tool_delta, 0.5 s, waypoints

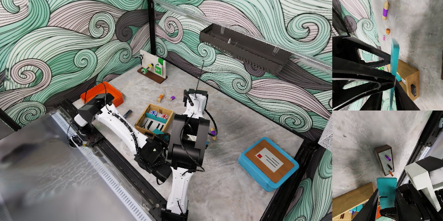R 41 707 401, -39 89 -25, -45 -42 -78, 35. L 0 705 430, 44 38 81, -36 90 -23, 25. Camera 821, 0 77 64, 100 0 0

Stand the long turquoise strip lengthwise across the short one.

R498489497506499498490 L502502492501503501501
